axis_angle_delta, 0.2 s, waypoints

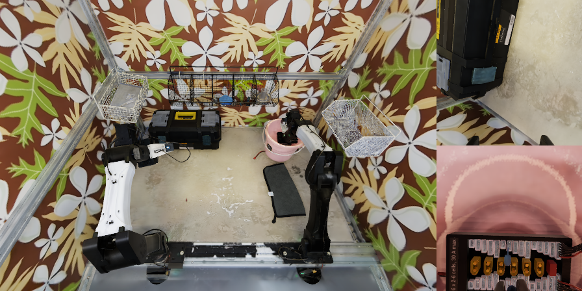R 541 -301 94, 37 0 -93, 1 -100 0, 6. L 337 334 277, 64 -12 -76, -76 -21 -61, 45. Camera -116 65 882, 63 0 -78, 0 -100 0

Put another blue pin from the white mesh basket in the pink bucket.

right position: 1.2 0.2 -1.4; rotation: 0.23 -0.95 -0.23 2.2; gripper: 0.0
left position: 0.0 0.0 0.0; rotation: -0.48 -0.43 -0.77 0.5; gripper: 4.4
